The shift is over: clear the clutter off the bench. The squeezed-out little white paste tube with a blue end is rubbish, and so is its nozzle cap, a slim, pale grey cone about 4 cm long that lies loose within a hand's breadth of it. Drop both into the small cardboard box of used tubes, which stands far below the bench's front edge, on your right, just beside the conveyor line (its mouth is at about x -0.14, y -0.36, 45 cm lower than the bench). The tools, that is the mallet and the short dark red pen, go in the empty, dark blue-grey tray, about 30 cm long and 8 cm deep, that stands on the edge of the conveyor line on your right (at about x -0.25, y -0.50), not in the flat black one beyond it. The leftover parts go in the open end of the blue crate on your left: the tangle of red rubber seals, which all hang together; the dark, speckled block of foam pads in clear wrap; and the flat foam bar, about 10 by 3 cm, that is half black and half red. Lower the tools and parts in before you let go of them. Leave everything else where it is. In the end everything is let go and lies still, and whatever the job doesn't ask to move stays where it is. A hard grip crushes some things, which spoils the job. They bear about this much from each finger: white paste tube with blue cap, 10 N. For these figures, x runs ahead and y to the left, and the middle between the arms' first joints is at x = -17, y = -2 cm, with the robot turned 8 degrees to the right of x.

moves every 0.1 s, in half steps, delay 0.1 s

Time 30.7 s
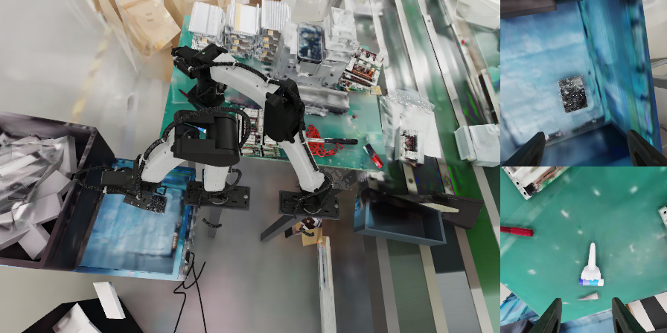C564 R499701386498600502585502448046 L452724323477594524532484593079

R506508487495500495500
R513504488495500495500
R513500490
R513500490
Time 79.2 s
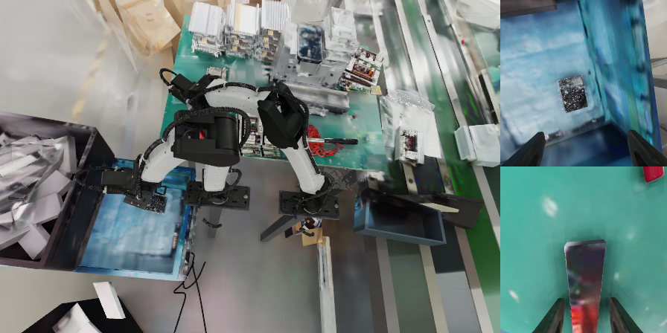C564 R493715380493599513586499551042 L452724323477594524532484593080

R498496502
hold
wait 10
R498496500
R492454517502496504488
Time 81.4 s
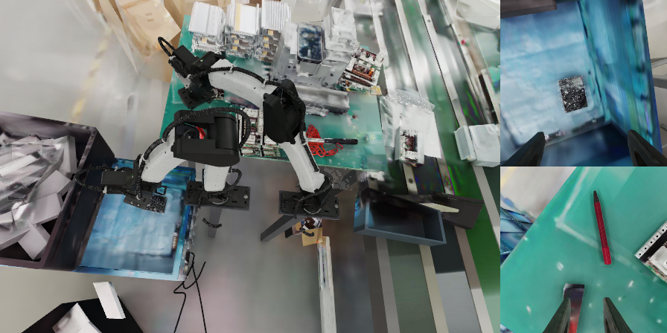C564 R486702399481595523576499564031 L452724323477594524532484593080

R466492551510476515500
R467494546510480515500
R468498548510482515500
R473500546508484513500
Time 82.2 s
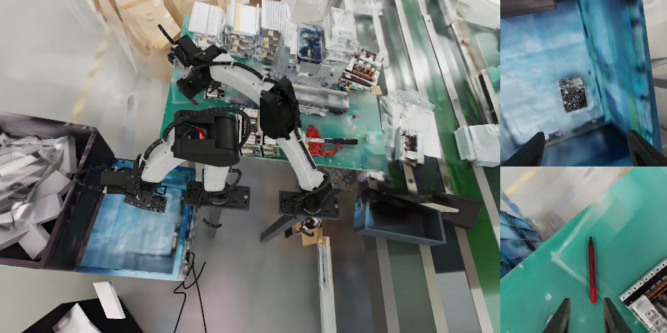C564 R481701408472592528567498574031 L452724323477594524532484593080

R478500533505490511500
R480498531505490511500
R483498526503492512500
R485498522501494510500
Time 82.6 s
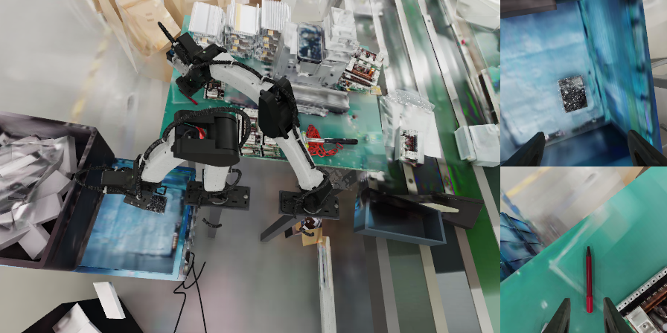C564 R480701410470591529565497576031 L452724323477594524532484593080

R486498520501496510500
R486500518501496510500
R490502513499496508500
R490502515499496508500
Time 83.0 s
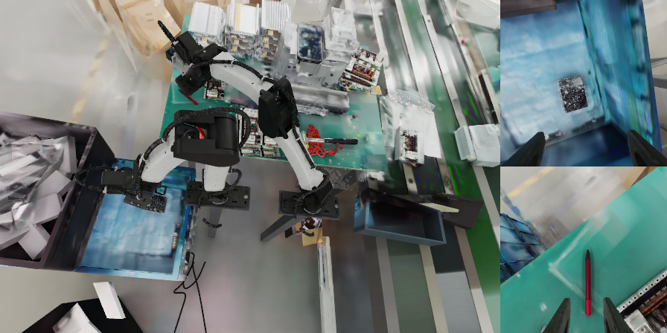C564 R479701411468590529564498577031 L452724323477594524532484593080

R492502513501498506500
R493500509
R492498503
R494496501
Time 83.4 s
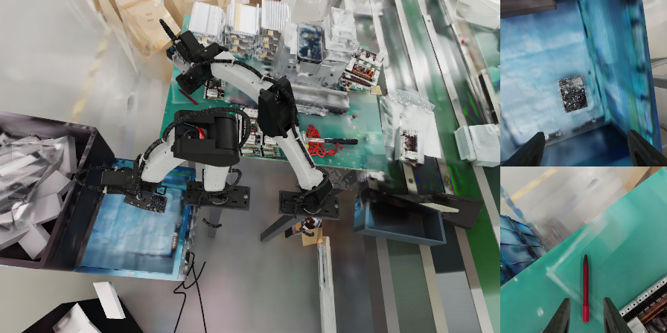C564 R479701413466590528563500577031 L452724323477594524532484593080

R496498500
hold
hold
hold
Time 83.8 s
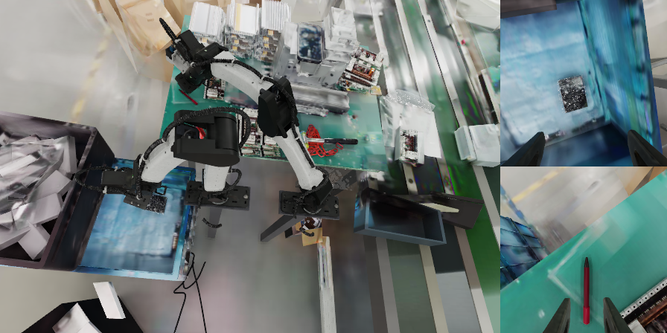C564 R478701413465589529563500577031 L452724323477594524532484593080

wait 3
R502530500
R502560500
R504570498
R507574495
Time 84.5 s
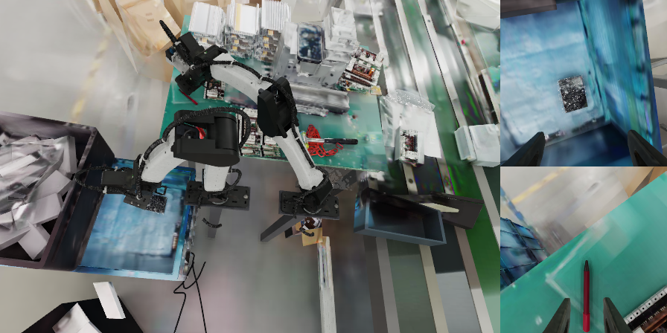C564 R478707413466590528563500577031 L452724323477594524532484593080

R502566500
R500548500
R502534500
R504520498
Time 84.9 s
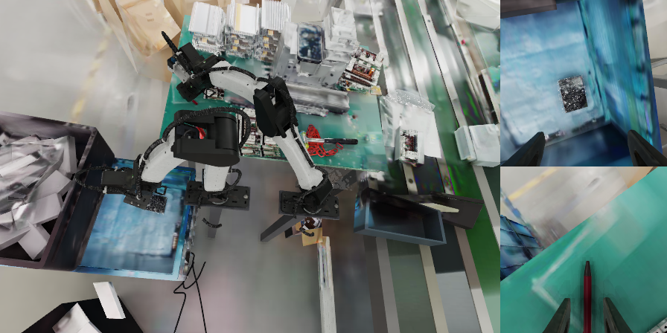C564 R478713414465589529563500577031 L452724323477594524532484593080

R505514495
R509516493498500498495
R509516493498500496495
R509512493498500496490
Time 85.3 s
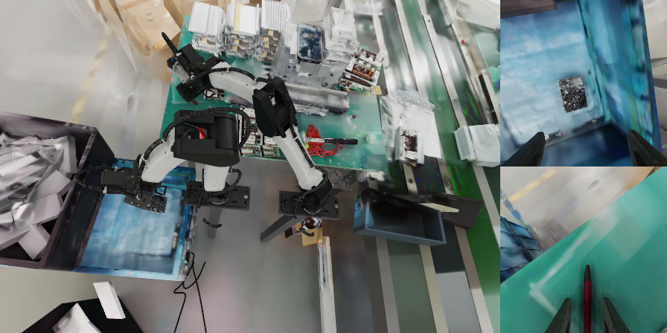C564 R478714414465589529563500577027 L452724323477594524532484593080

R503502496498500498490
R506502497498500498490
R506502497498500498491
R506502497500500498493
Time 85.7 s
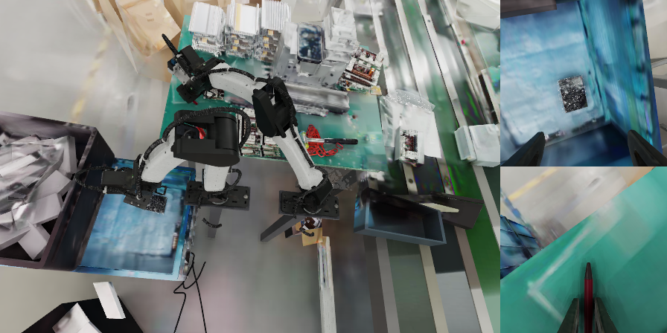C564 R478714413465589529563500578011 L452724323477594524532484593080

R506502497500500498495
R506502497500500498495
R506502497500502498495
R506502497500502498495
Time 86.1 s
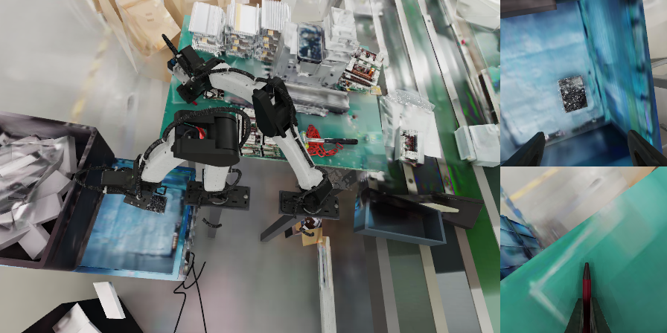C564 R478714413464589528563501578007 L452724323477594524532484593080

R506476497500502498505
R508450497
R508426497
R506398499
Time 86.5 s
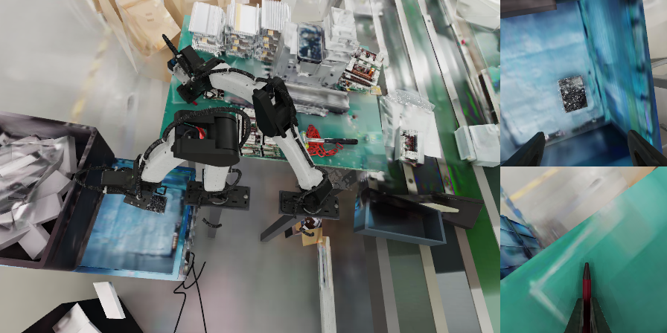C564 R479714412466590527563501578007 L452724323477594524532484593080

R499402504
R493414509507502505500
R495436507505502505500
R495440509507502507500
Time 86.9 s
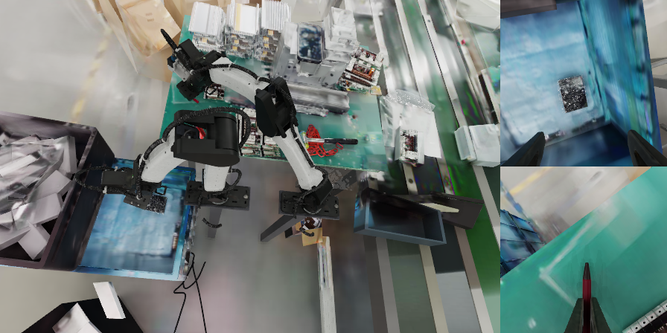C564 R480710411468592524563501578007 L452724323477594524532484593080

R490440513509502509500
R488440514509502509500
R488440514509500509500
R489448511509500509500
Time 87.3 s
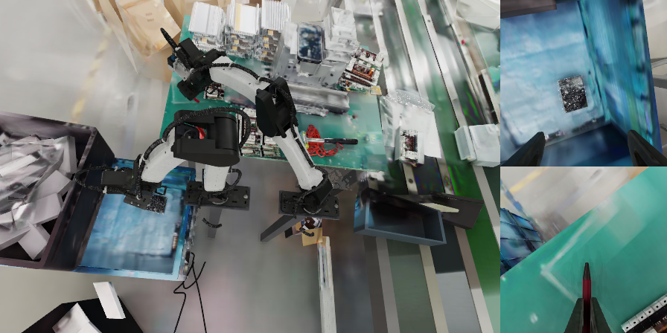C564 R479706412467591526563501578007 L452724323477594524532484593080

R495468505505500505500
R498488502
R500506502
R502512500
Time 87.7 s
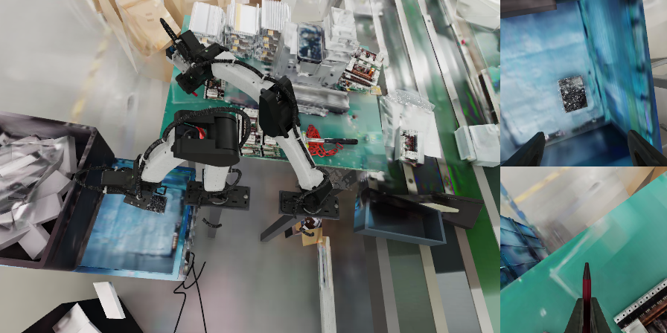C564 R478701413464589528563500578007 L452724323477594524532484593080

R502512500
R502512500
R500512500
R500512500
R502512500
R500510500
R500510500
R533488474492514499500
R564464448486526500500
R583448437482534500500
R574418448489536507500
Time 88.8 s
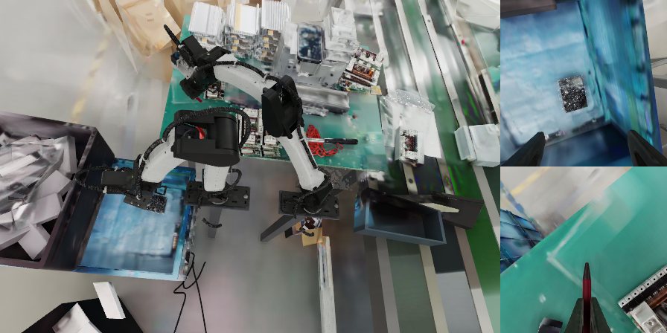C564 R487702406471593523569503573007 L452724323477594524532484593080

R568414459493536509500
R555448469493528505500
R565470468488528501500
R574482463486530498500
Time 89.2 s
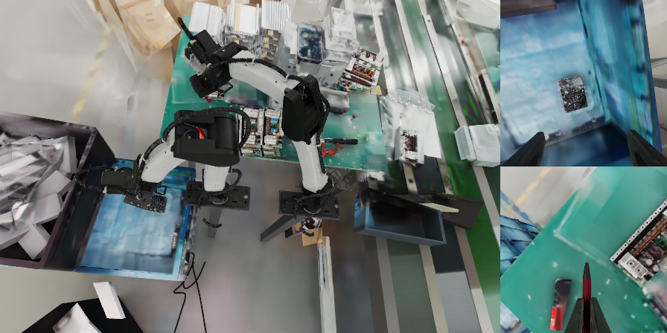C564 R494690401469592526577508563007 L452724323477594524532484593080

R589478455484534498500
R569470467488528499500
R569466469490530501500
R574474467488532501500
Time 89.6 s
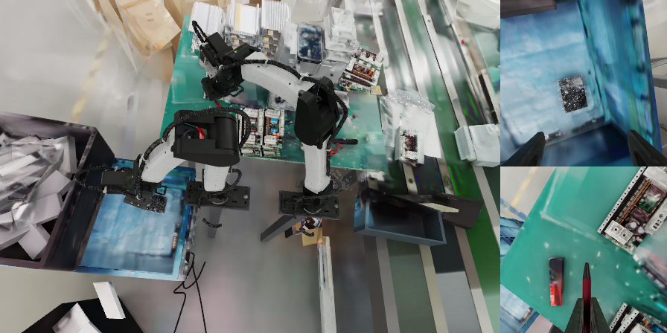C564 R504687396473593524585512551007 L452724323477594524532484593080

R593482454484534498500
R572484465488526498500
R572482467490528499500
R578488464488530498500
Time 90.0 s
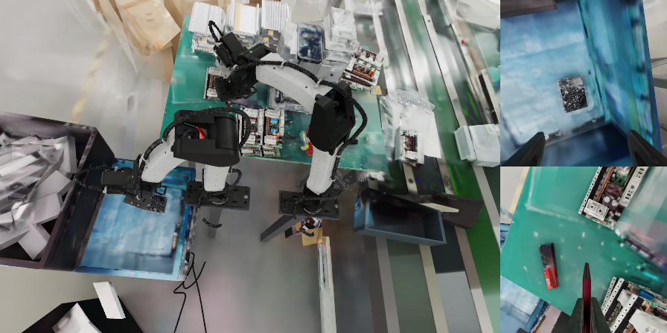C564 R514684392476594523591514539007 L452724323477594524532484593080

R596494458483534496500
R602490461485536496500
R602492459486538498500
R601496455483536496500
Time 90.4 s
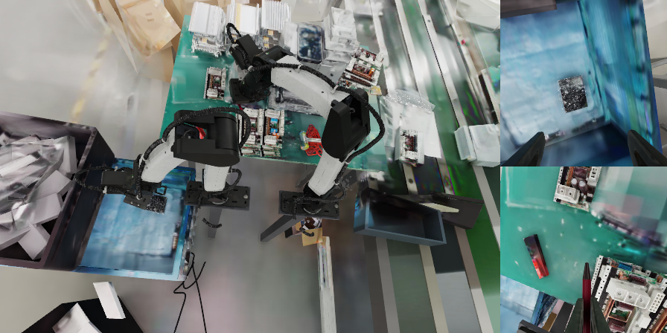C564 R528682388480596521596515522007 L452724323477594524532484593080

R602500457483536496500
R602504457483536496500
R601508455483536496500
R572508461486526498500
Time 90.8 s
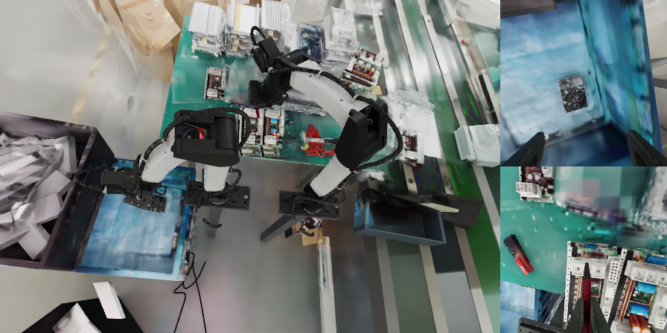C564 R543681385485597520599515503007 L452724323477594524532484593080

R570508461488526498500
R573510459486528498500
R591512454485532496500
R568508461488524498500
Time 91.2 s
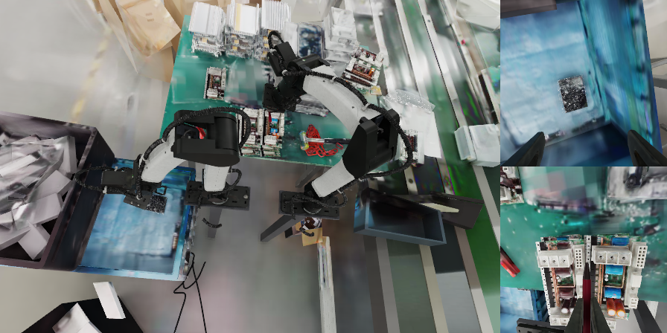C564 R552681383488597519599514491007 L452724323477594524532484593080

R565510456488524498500
R571514451485526496500
R590516445483532496500
R596514442483536496500
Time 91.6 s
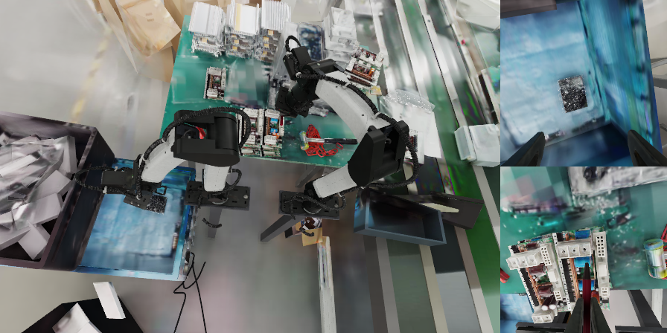C564 R565682379491598517596513475007 L452724323477594524532484593080

R591514438485534496500
R587518437483534494500
R584518433483532494500
R586520433485534494500
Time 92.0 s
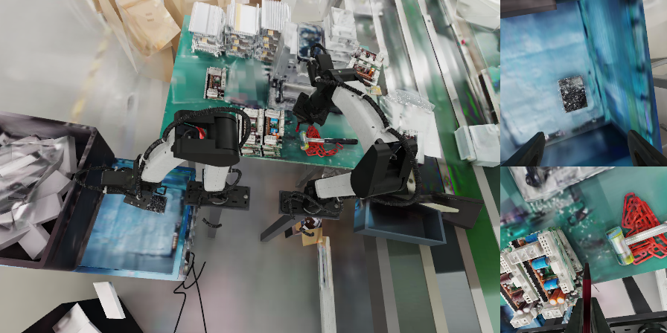C564 R580682374495599515589511456007 L452724323477594524532484593080

R586520431485532494500
R584520429485532492500
R582520427485530492500
R579522426485528492500
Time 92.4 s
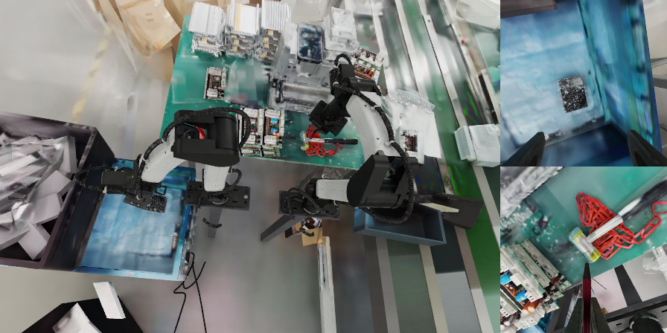C564 R594683367500599514578508438007 L452724323477594524532484593080

R579524422485526492500
R575524422485526494500
R571524423485524494500
R545520440485514496500
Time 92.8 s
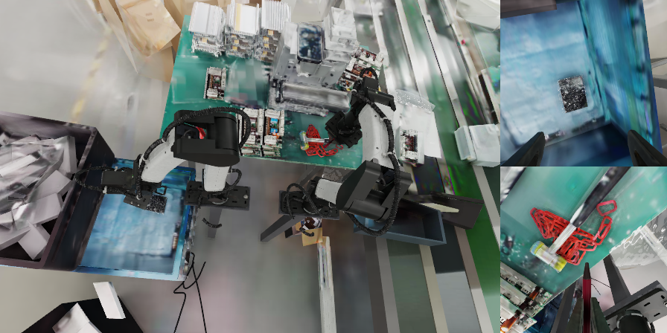C564 R608685359506599511564505424007 L452724323477594524532484593080

R541520439487512496500
R546522434487514496500
R561524424489524495500
R541520441490514497500
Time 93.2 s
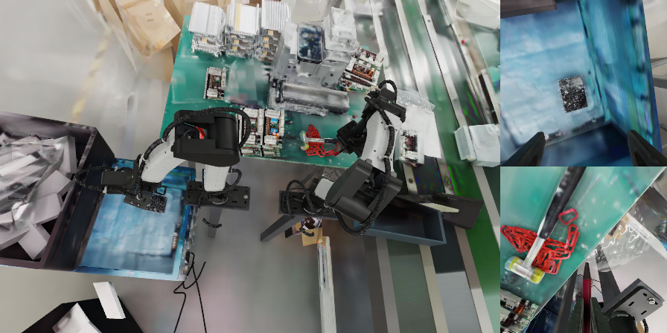C564 R616686352509599508555502417007 L452724323477594524532484593080

R540522447492512497500
R544522446493514495500
R559526436493522495500
R543520454495512495500
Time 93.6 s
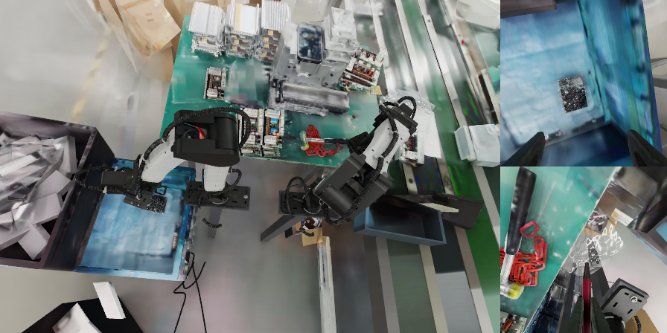C564 R626688342511599503541498409007 L452724323477594524532484593080

R545520458497512494500
R551522455497514494500
R561526442497522494500
R543526458496514497500
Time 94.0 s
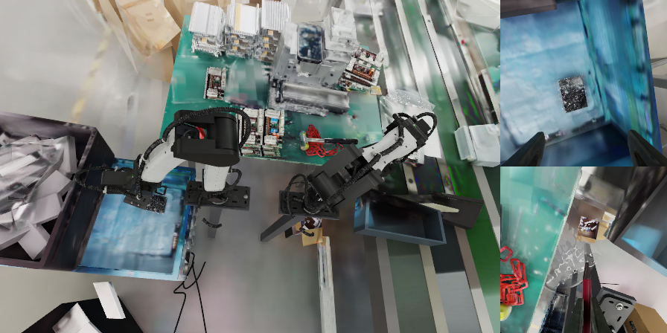C564 R636689334516599502528497404007 L452724323477594524532484593080

R544526462496512497500
R549526460498514496500
R564528446499524494500
R548522462499516494500
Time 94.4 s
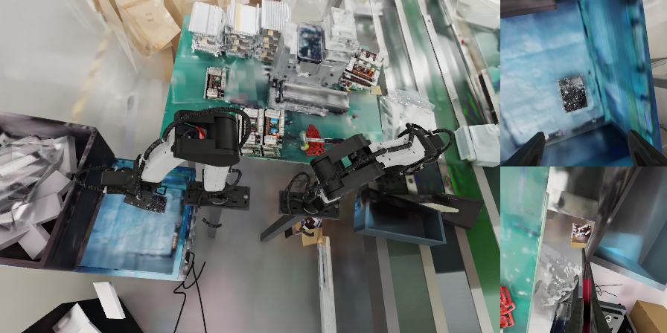C564 R644692327518598499516496401007 L452724323477594524532484593080

R550520466501514492500
R556520463501516492500
R569522451501524492500
R554516467501516494500
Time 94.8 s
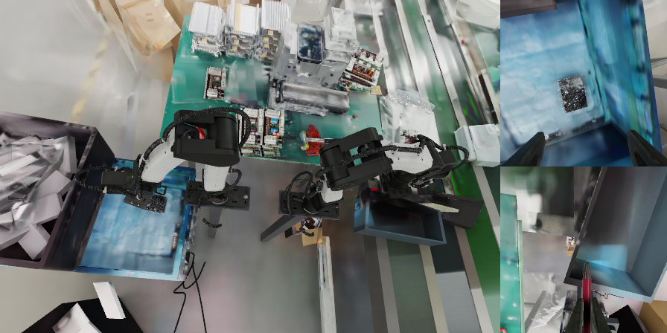C564 R650694321520598497505496400007 L452724323477594524532484593080

R563508470502516488500
R572506465504520485500
R583510451504526485500
R564508466504518487500
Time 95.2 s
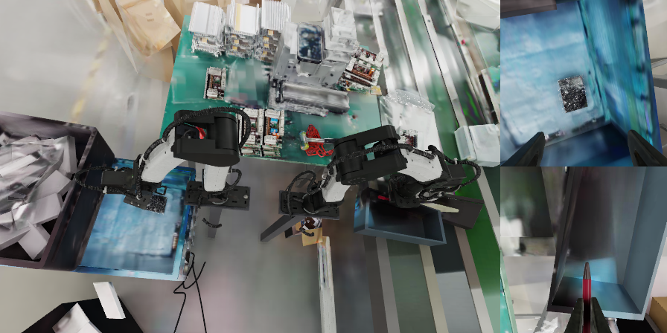C564 R660697313521598494491496400007 L452724323477594524532484593080

R558526479504514487500
R553546485504512487500
R556566481507514489500
R543580487505512493500
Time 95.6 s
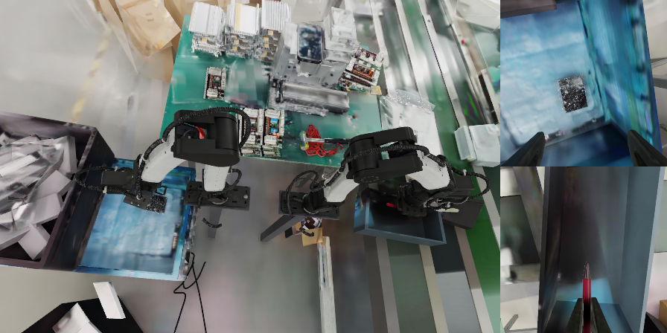C564 R669702308526596493484497401007 L452724323477594524532484593080

R528580497505508495500
R517572506505504495500
R513560506505502495500
R509544507505502495500
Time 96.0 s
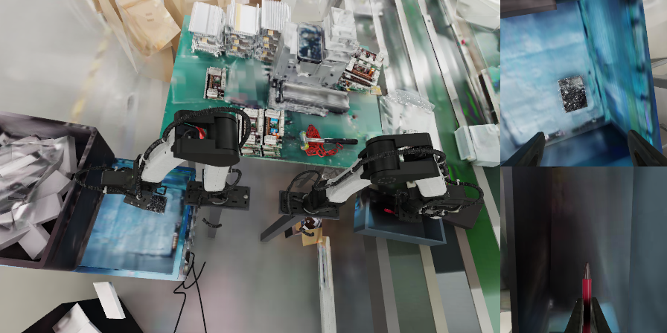C564 R672713307526596493481497402007 L452724323477594524532484593080

R505540507505502495500
R499538508
R493540509
R491538509
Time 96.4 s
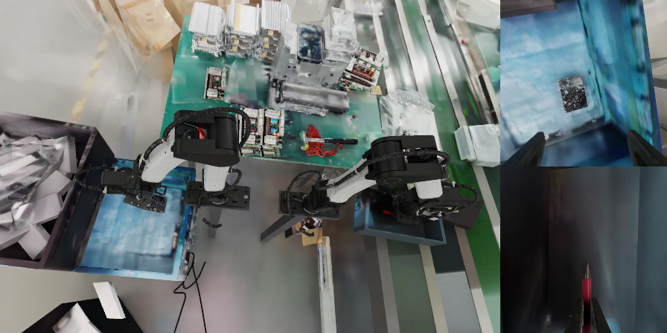C564 R673716307528596493481498402007 L452724323477594524532484593080

R489536509
R489536509
R487536510
R487530512
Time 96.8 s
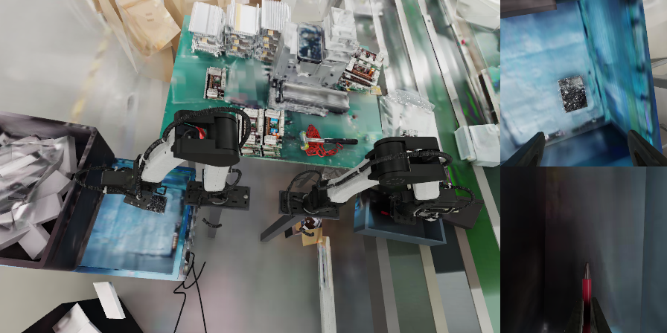C564 R673719307529596493481498402007 L452724323477594524532484593080

R487524510
R489520509504500503517
R487520508504500503517
R485520510504500503511
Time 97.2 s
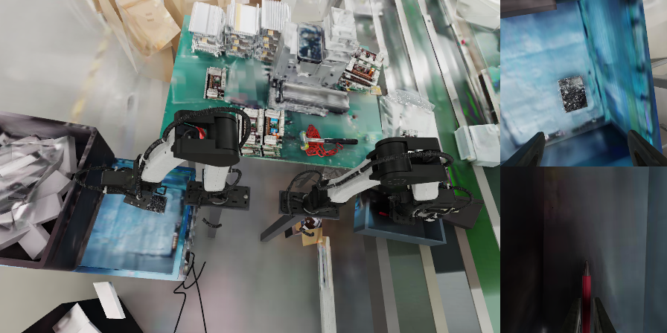C564 R674720307529595493481498402023 L452724323477594524532484593080

R487518508
R487516508
R493510505
R497504504
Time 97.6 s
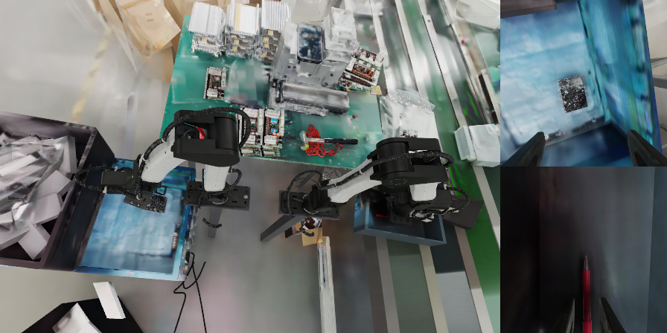C564 R672722307528596493480499402023 L452724323477594524532484593080

hold
hold
hold
hold
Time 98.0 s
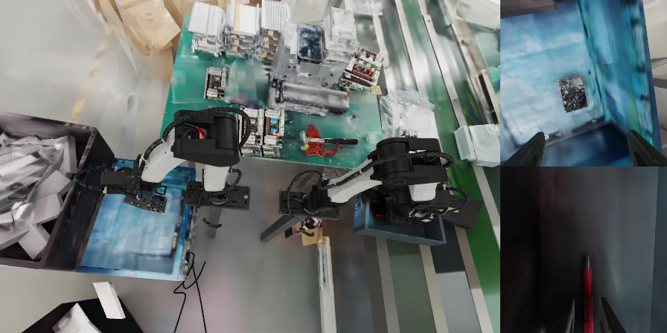C564 R672722308528596494480500402023 L452724323477594524532484593080

R498452500
R498406500
R488366514500498500515
R483344528500496500515
R454390550499494506507
R427444561498494514500
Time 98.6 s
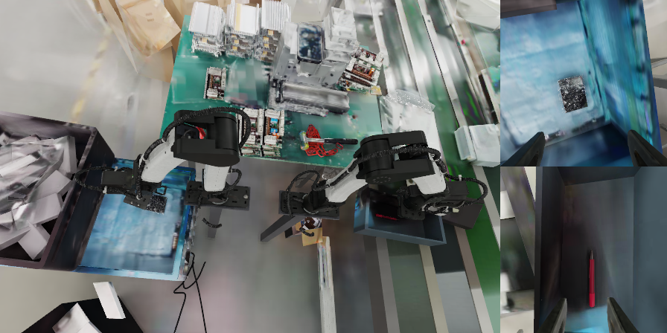C564 R673702312533594495483501402038 L452724323477594524532484593080

R409482564498496520500
R426494537496500517500
R431492531494502513500
R434492534493502511500
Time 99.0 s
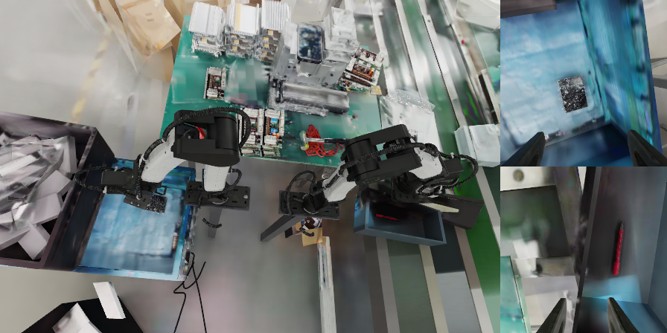C564 R664701322526597499487502401038 L452724323477594524532484593080

R427490549493498509500
R441490531493500507500
R441490527491502507500
R439490530491504507500
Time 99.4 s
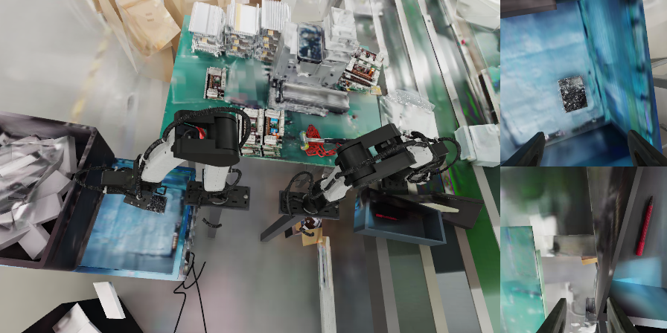C564 R655701333522598501491503400038 L452724323477594524532484593080

R431490543491500507500
R443490527493502505500
R444490523491504505500
R443492525491504505500
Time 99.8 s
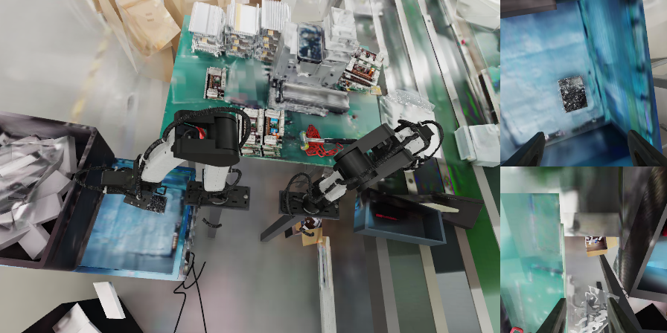C564 R647701342518598501495502400038 L452724323477594524532484593080

R434492538491500505500
R449490524491502505500
R450490522491504505500
R451490528491504505500
